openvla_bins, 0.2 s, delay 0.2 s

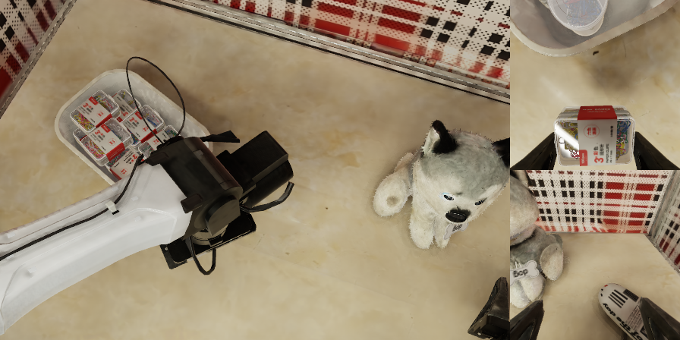R 362 168 657, 35 -74 57, 93 31 -18, 90. L -72 87 716, -11 26 96, 90 -38 21, 68. Camera 782, 0 -41 -91

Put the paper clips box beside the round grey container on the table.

128 128 128 128 128 128 255 136 141 130 128 131 133 163
